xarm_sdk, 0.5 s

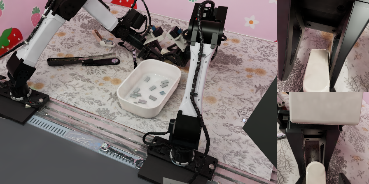R 435 -77 42, 11 93 -36, 98 -5 17, 43. L 425 -55 15, 9 -88 -46, -100 -8 -3, 26. Camera -535 -444 795, 65 34 -69, 45 -89 -2
right.set_servo_cartesian([434.6, -77.2, 41.7, 154.0, -66.7, 111.3])
right.set_gripper_position(383)
left.set_servo_cartesian([425.5, -54.8, 15.4, -176.1, -62.2, -88.8])
left.set_gripper_position(234)

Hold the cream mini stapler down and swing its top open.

right.set_servo_cartesian([443.3, -92.3, 77.1, 135.8, -68.6, 127.2])
right.set_gripper_position(371)
left.set_servo_cartesian([423.9, -52.2, 13.0, -178.7, -61.9, -87.0])
left.set_gripper_position(0)
